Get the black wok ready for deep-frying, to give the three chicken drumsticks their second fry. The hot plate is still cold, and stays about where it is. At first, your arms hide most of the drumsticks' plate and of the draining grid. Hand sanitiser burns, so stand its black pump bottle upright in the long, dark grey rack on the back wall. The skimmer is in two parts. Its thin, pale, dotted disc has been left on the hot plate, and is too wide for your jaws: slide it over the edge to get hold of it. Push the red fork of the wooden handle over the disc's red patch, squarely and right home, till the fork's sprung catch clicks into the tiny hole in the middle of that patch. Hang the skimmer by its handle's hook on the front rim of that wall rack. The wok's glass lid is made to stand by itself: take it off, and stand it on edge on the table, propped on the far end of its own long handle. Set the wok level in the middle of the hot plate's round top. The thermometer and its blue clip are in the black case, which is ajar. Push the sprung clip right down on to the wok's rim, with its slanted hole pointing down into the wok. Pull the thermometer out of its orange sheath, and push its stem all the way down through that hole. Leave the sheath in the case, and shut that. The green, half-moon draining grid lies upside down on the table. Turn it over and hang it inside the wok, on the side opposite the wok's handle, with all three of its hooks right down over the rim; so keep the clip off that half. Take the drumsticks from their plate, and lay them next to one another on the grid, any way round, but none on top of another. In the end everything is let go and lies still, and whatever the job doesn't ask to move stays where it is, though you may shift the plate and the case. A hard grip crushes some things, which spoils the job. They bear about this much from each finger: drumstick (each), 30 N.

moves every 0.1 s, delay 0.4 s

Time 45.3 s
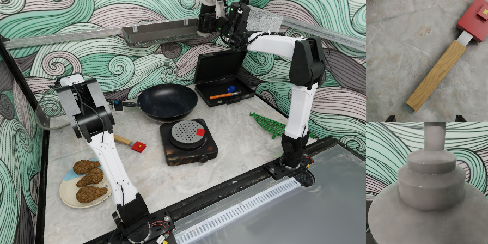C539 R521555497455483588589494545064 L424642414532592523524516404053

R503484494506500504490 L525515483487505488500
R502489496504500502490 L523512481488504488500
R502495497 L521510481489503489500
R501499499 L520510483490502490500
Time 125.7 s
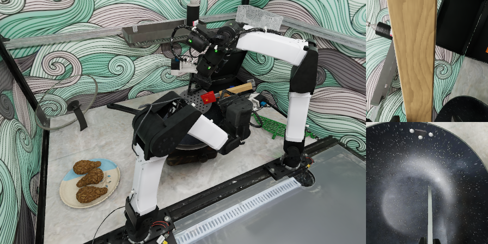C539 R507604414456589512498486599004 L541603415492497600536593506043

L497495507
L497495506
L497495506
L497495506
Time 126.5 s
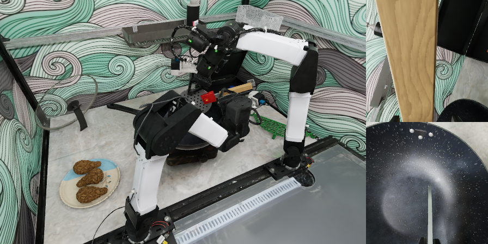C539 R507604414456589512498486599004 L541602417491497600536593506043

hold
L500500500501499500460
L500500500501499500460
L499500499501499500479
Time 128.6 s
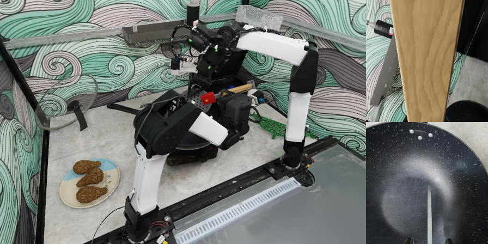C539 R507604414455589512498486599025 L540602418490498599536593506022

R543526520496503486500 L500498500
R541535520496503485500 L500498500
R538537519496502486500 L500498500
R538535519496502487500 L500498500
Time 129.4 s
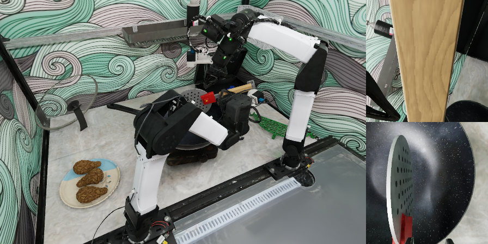C539 R523600422463592513501487599025 L540602418490498599536593506022

R529525515497503490500 L500498500
R529525514497502490500 L500498500
R531527515498502489500
R537532519497503488500
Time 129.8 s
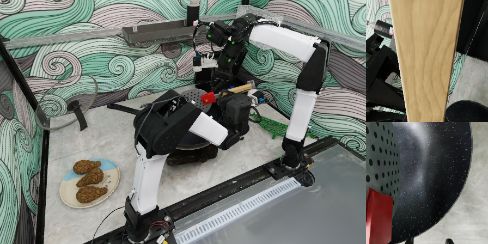C539 R532607428471595512503489599025 L540602418490498599536593506022

R530526516498503490500
R530525516498502490505
R531526516498502489505
R537532519497503487500
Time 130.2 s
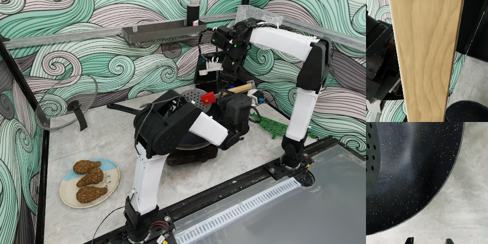C539 R540613433479597510506491599025 L540602418490497599536593506022

R531528515497503488500
R531529515496502488500
R532533516495502487500
R537540519494503486500
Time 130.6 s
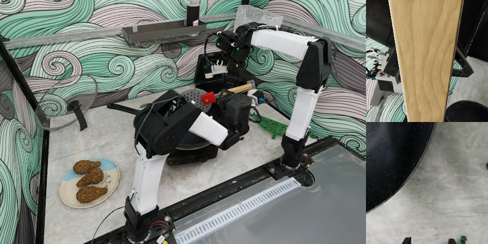C539 R547616437483598511508491599030 L540602418490497599536593506022

R532536514494503487500
R531535513494503487500 L492494509499500495490
R532533514494502487500 L483490518498499490490
R538537517493503486500 L476486526497499486490
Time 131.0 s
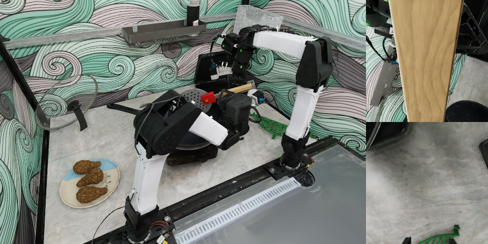C539 R555621443490599512512489599030 L540602418490497599536593506022

R533534512493503487500 L480485521498500488490
R534535510493503487500 L480482519498501487490
R534534510493502487500 L480482519498501487490
R539537513492503486500 L476481523498500485490
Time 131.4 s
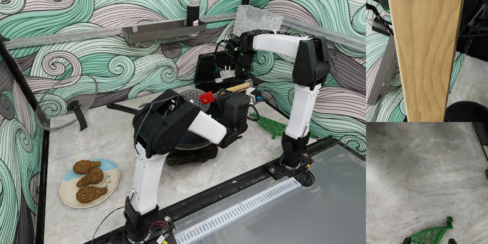C539 R563627451498599511515489598030 L536602423488500599541591505022

R534533509492503487500 L479483518499500488490
R534534507491503488500 L477484518499499487490
R533534505491503488500 L476484518498499487490
R537537507489505488500 L472481522498499485490
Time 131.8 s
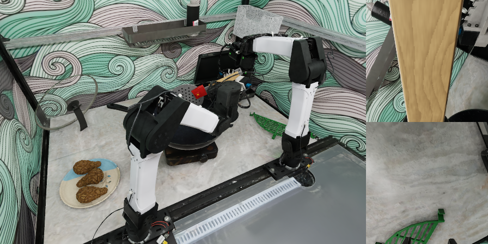C539 R570632456505599510518489598030 L529597429486502599550587505022

R531533503490504490500 L476482517499499487490
R522524498491502492500 L474482516500498486490
R512514495494500494500 L474483516500498485490
R508511492494499495500 L470482520500498483490
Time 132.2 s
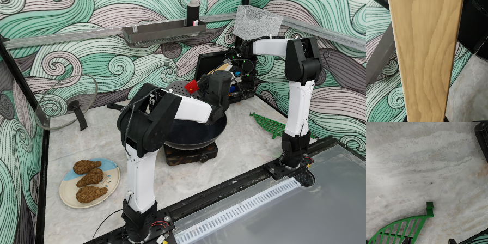C539 R578639461513599507522491597030 L520593437483506598560579506022

R508511492494500495500 L475484516500498486490
R508511491494500495500 L473486516500497486490
R507510491494500496500 L471489518499497485490
R506509491494500496500 L465488522500496483490
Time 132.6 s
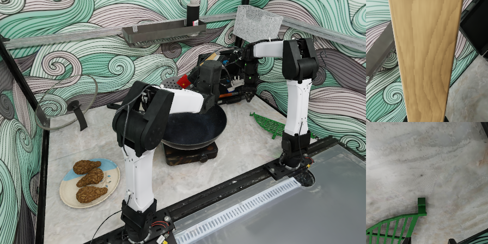C539 R582643463516599504525492597030 L511588443480508598570571508022

R504506492495500497500 L472491518500497486490
R503503493496500498500 L472497519499496486490
R502501496 L474505521498496485490
R501500497 L473505523498496483490
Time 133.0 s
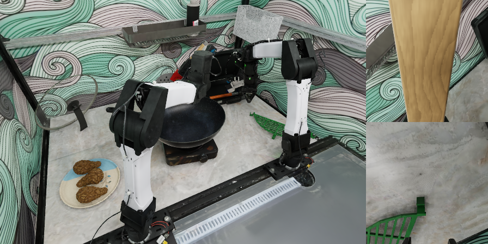C539 R583644463519598502524494597030 L501583449477510597578561512022

L467508525498495481490
L463510525498493480490
L469511522498494482490
L469513522498494481490
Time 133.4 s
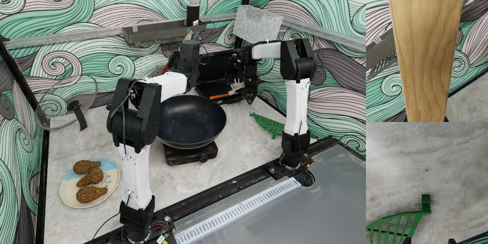C539 R584645461521598499524496597030 L492579453474511596584551517022

L468514522499493479490
L474513519499494482490
L470515518500493480490
L467517517500492478490
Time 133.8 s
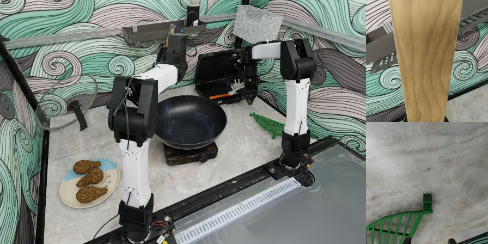C539 R584645461521598498524497597030 L478578461468516593591535525022

L475515514500494482490
L471516514500493482490
L469518513499492482490
L469515523499493485490
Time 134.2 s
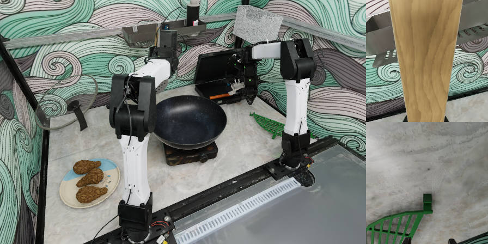C539 R584645461521598498524497597030 L469579466465521591593520531022

L469514530499494488490
L474511534500496493490
L480510534500498496490
L488510524499499497490
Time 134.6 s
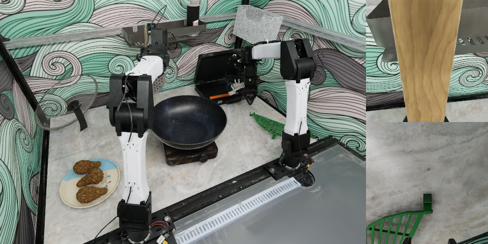C539 R584645461521598498524497597030 L459581470463526589593505537022

L494509514
L498509505498500498490
L498511503500499498490
L498515504503499498490
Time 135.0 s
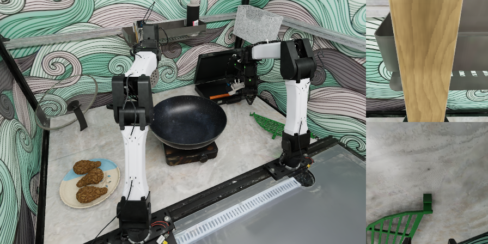C539 R584645461521598498524497597030 L449581481460526588591499542022

L498521504503499498490
L498523503502499498490
L497508501504499498490
L497496501506499498490
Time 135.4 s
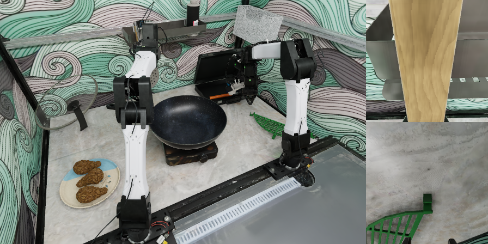C539 R584645461521598498524497597030 L450583482461527588591499541022

L497494500506499498490
L497497498505499498490
L497500498503499498490
L497503496502499498490
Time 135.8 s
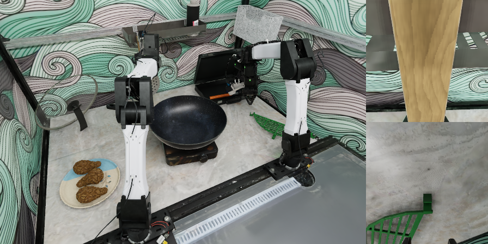C539 R584645461521598498524497597030 L450593483461530587591501541022

L497505495
L497506495499499498490
L497505495498499498490
L497505495498499498490
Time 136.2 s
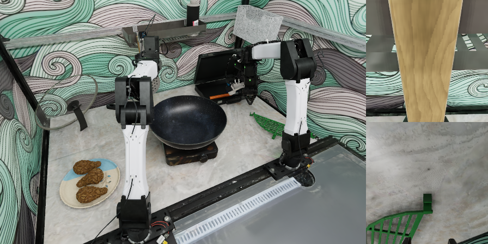C539 R584645461521598498524497597030 L450593483461527588591499541022

L497505495498498498490
L497505495498498498490
L497505495498499498490
L497505495498499498490
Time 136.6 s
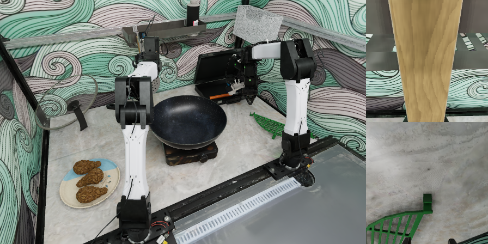C539 R584645461521598498524497597030 L450593483461526588591498541022

L497506496498499498490
L497506497
L497506498
L497506499
L498506499
L499505500
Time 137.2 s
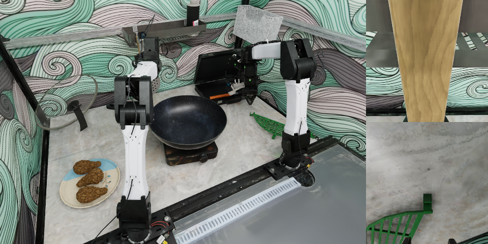C539 R584645461521598498524497597030 L450593482461526588591497541022

L499505500
L499505500
L499505500
L499505500
L499505500
L499505500
L499505500
L499505500
L499505500
R502515502503500501500 L499506500498499500525
R504530504505499502500 L499506501498499501525
R505533503505499502500 L499506501498499501522
R504526505504499502500 L509493492
R503517509505499502500 L518486484505501501500
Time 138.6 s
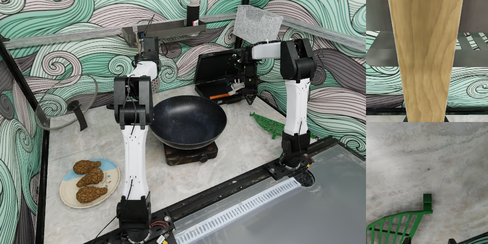C539 R584645461521598498524496597030 L449593482461527588591496541023

R503516506503499501500 L522480478506501501500
R504514501 L520466485510501501500
R504513498 L523456490513502501500
R505513496 L522460491513502501500
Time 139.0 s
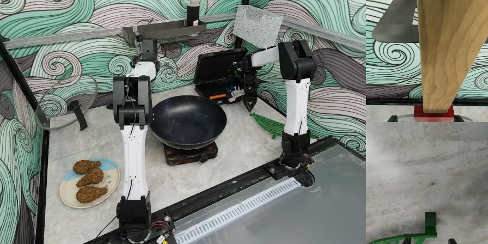C539 R585655460520598500524495597030 L447599479459534584590500544046

R505514494498499499500 L521469490511502501500
R505513495 L520472493510503501500
R505511496498499499500 L519471496510503501500
R505511496 L518470497511503501500
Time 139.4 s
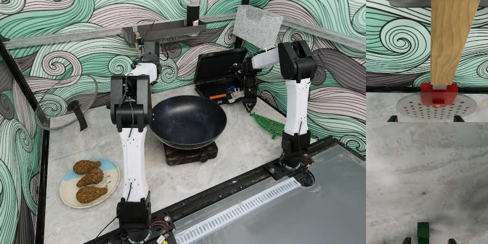C539 R586658461519598503524493597030 L449598472458536583589500545046

R506511495497500499500 L518470496511503501500
R505512494496500499500 L518470496511503501500
R505512494496500499500 L518470497511503500500
R505512493496499499500 L517470500511503500500
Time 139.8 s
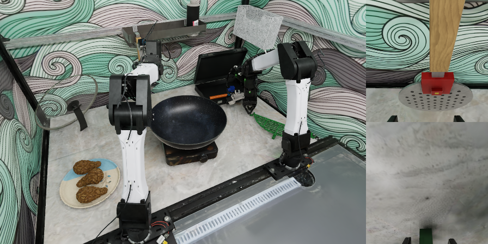C539 R586660461519598503524493597030 L451598469458536583589501545046

R504511493496499499500 L515471502511503500500
R504509494497499499500 L514473504510503501500
R504508495497499499500 L514475504510503501500
R504508495497499499500 L514475504510503501500
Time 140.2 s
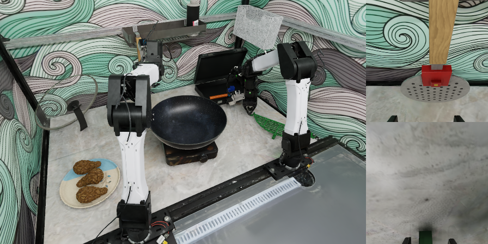C539 R587661461519598502524493597030 L452597466458536583590501544046

R504508495497500499500 L514475504510503501500
R503507495497500499500 L513476504509502501500
R502505497 L508479503508501501500
R501502499 L502485503506500501500
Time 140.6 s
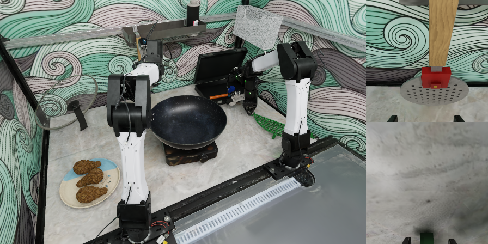C539 R587662460519598502524493597030 L453596466459536584590500544046

L499491502504500501500
L498497501
hold
L498502500
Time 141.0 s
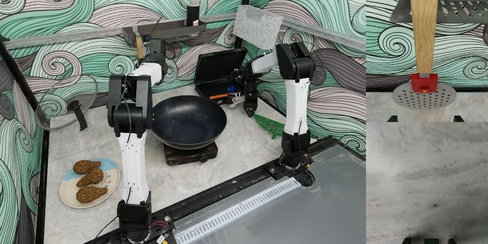C539 R588663459520598499524496597030 L456591467460530587591497542046

L498503500
L499503500
L500503500
L500503500
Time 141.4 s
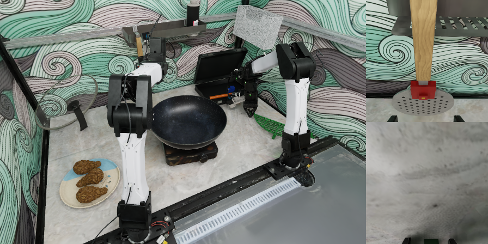C539 R588663459520598499524496597030 L456589467460527588591497542046

L500503500
L500503500
L500503500
L500503500
R500499500500500500470 L501502500
R500499500500500500470 L501502500
R500500500500500500487 L501502500
R500500500500500500488
R500499500500500500488
hold
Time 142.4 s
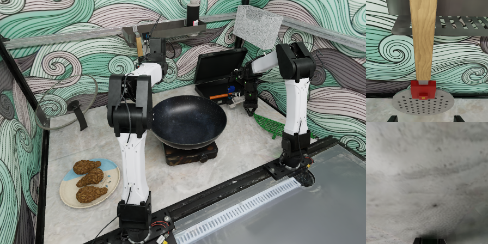C539 R588663459520598499524496597013 L456589467460527588591497542046

hold
hold
hold
R499485495498500499490 L505495496501505499500
R499471490496500499490 L511490492503510498500
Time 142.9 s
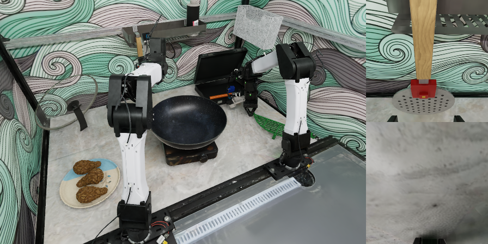C539 R588663459520598499524496597013 L456590467460528587591497542046

R499457486495500498490 L515484489505514498500
R499458486496501499490 L514477491507512498500
R498452487 L514471490509513498500
R497448487 L514471487510514498500
R495444489 L516474483509516498500
R494452489 L513476488508513498500
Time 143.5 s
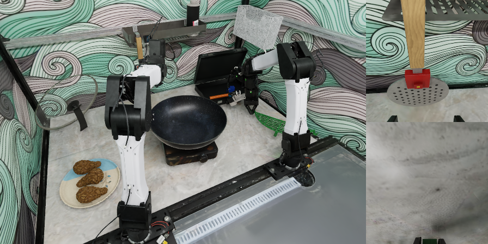C539 R588658458521598496524499597013 L460591464468530590594496535046

R492454495503503503490 L515472486510515498500
R489455501506506505490 L517471483510517497500
R487454508508508507490 L518474480509518497500
R486458515512511510490 L521467476511520497500
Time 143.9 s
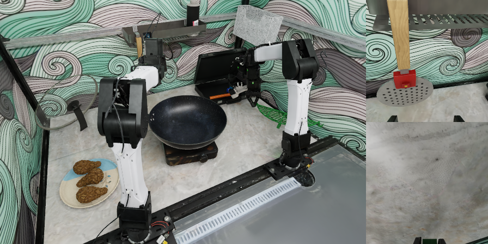C539 R588644458522598496524499597013 L465585458482525595598492520046

R486465517513513513490 L525463474512522497500
R488475512510512512490 L522470478511519497500
R488474517511513513490 L523469477511520497495
R487470523514515515490 L524470475511521497495
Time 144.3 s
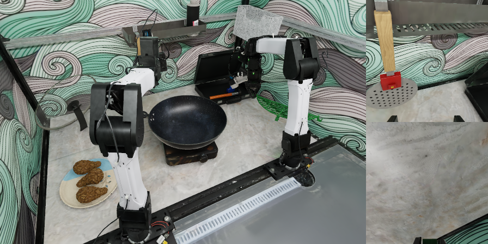C539 R585635462518598500529494596013 L469580453496521598599488507046

R487470523514513514490 L520475478509519497500
R485467525514514517490 L523469474510521496500
R483463527515515519490 L526465470511524496500
R480457531516517522490 L529464464512527495500
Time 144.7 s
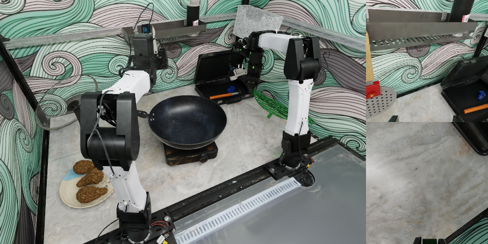C539 R582630466508599507541490591013 L476571443518512598597484484042

R478455532516518524490 L531462460513528494500
R476452530515517526490 L532461459513529494500
R475452529513516527490 L532462459513529494500
R475449527512515528490 L531463459512529495500
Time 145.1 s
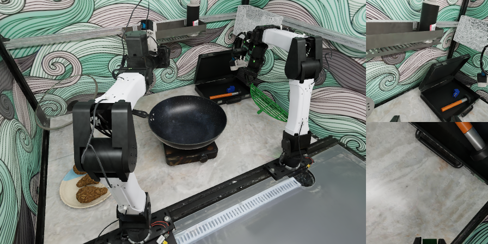C539 R579625472498599515552488584013 L481564436535505594593483467042

R474448527511514529490 L529465459512528495500
R472449525510513530490 L529465459512528495494
R470450524508512531490 L528465458512528495494
R469449522507510532490 L527466458511528495500
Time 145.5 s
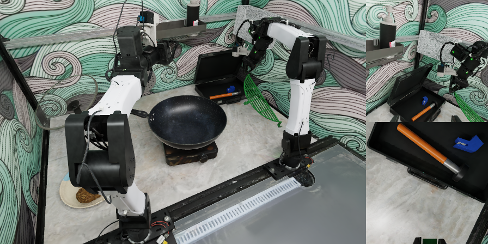C539 R574616479483595527567491573013 L490553423558492581580483442042

R468447520507509533490 L527466457510528495500
R468444517506508534490 L527466457510527495500
R467441514506507535490 L527466457510527496500
R466435511506505535490 L528466458510527496500
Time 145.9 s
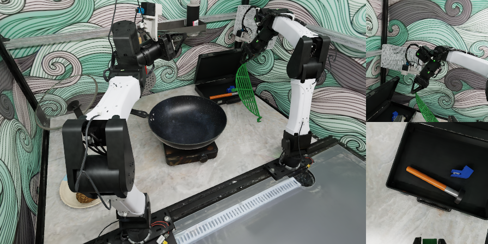C539 R568604485466586538577503563013 L498544412576481562561487422037

R465432508506503536490 L527466460510527496500
R464428502507500536490 L525469465509525495500
R464427497507498535490 L524471469509523495500
R471436494507497528490 L517479479506516497500
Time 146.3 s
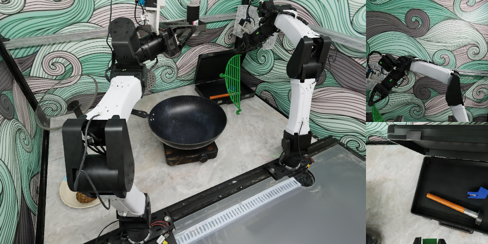C539 R561594489449575543580523555013 L505535399588472538538493408037

R472434486507496528490 L509488488503510498500
R470431480506494529490 L503495496500505499500
R474438480507494524490 L502498502498503499500
R471434475507492525490 L502500505497502499500
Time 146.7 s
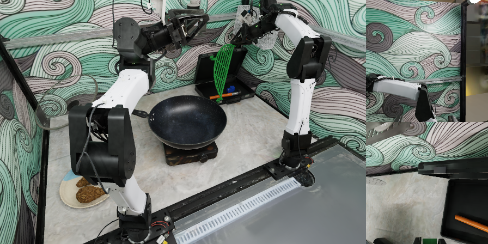C539 R553582492432558545573546550013 L513525387593465510512504401037

R469434470506491526490 L502500507497501499500
R473442472505491523490 L502501507497501500500
R472440467505489524490 L502500505
R472437463505488525490 L501499503
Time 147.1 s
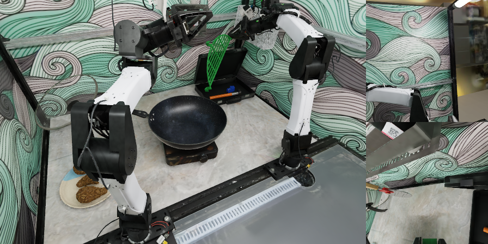C539 R548572490423545545563560549013 L513523385593464506509506401037

R476444465505489522490
R474441459505488522490
R474440455506487522490
R478445457506487520490
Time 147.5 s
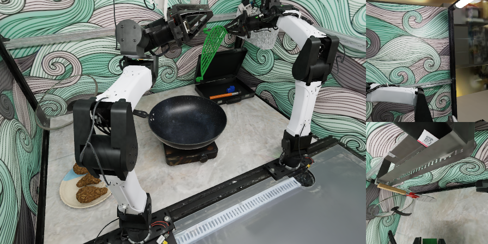C539 R542565485414532540549573548013 L514523386593464506508504400037

R478445452505486520490
R479446450505485521490
R481451451505486519490
R481451446505485519490
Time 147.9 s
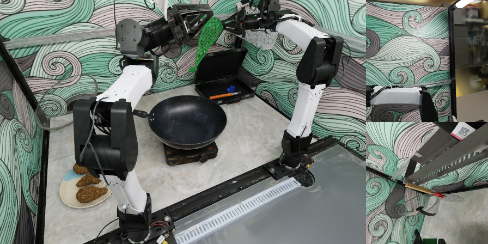C539 R536559478408521533535581547013 L514523386593464506508504400037

R483451443505484518490
R485454444505485517490
R487456440505484517490
R488459438505483516490
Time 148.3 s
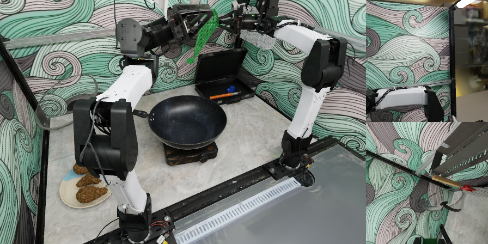C539 R530553469403508523518587546013 L514523387593465506508503400037

R489463437504483516490
R490465435504482514490
R493468434504482513490
R495471436505483513490
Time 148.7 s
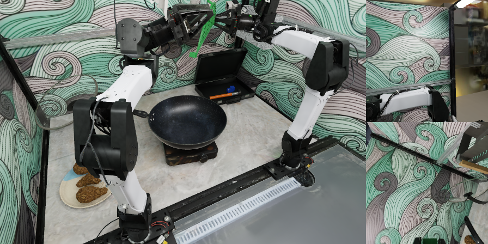C539 R525549457401497510502590543013 L514523387593465506508503400037

R499472446506487511490
R501476453506489510490
R502479459505491508490
R502483461505492507490
